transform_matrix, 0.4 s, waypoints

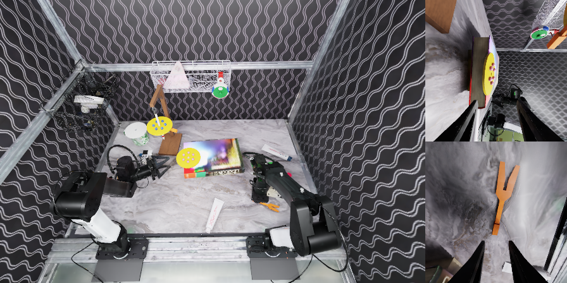R 197 -271 54, -1 0 -100, -98 19 1, 40. L 341 150 127, 50 -85 -14, 8 -12 99, 59. Camera -126 -70 867, 63 0 -78, -1 -100 -1
right matrix: -0.193 -0.981 -0.011 0.197 -0.981 0.193 0.003 -0.271 0.000 0.011 -1.000 0.054; gripper: 0.040
left matrix: 0.860 0.080 0.504 0.341 0.510 -0.120 -0.852 0.150 -0.008 0.990 -0.144 0.127; gripper: 0.059

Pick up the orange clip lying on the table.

right matrix: -0.196 -0.980 -0.006 0.198 -0.981 0.196 0.005 -0.272 -0.003 0.007 -1.000 0.020
left matrix: 0.861 0.080 0.503 0.356 0.509 -0.117 -0.853 0.124 -0.009 0.990 -0.142 0.109; gripper: 0.060
